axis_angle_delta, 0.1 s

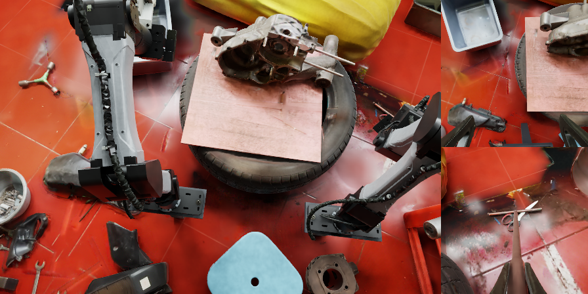R 336 -443 189, 59 -49 -65, -67 -74 -4, 18. L 279 290 534, 50 -1 -87, -1 -100 0, 93. Camera -142 80 1066, 36 4 -93, 12 -99 0

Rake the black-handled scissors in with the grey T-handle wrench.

right position: -3.0 1.9 -2.3; rotation: 0.55 0.83 0.05 7.0; gripper: 1.2
left position: 0.0 0.0 0.0
